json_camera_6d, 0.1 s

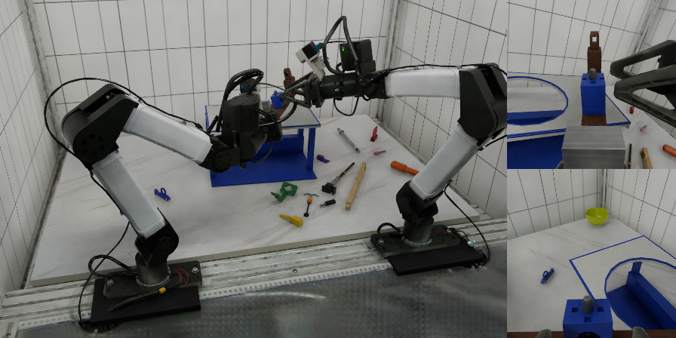R 87 -192 1150, -93 6 37, 30 -47 83, 48. L 35 -127 1087, 30 -46 84, 92 -9 -38, 24. Camera 685, 0 -87 -49
{"right": {"position": [0.087, -0.192, 1.150], "rotation": [-0.222, -0.883, -0.413, 0.304, -0.465, 0.831], "gripper": 0.048}, "left": {"position": [0.035, -0.127, 1.087], "rotation": [-0.251, -0.884, -0.395, 0.920, -0.090, -0.382], "gripper": 0.024}}

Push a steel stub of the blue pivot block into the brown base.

{"right": {"position": [0.096, -0.184, 1.148], "rotation": [-0.251, -0.881, -0.402, 0.295, -0.465, 0.835], "gripper": 0.048}, "left": {"position": [0.035, -0.127, 1.088], "rotation": [-0.250, -0.884, -0.395, 0.920, -0.090, -0.381], "gripper": 0.000}}
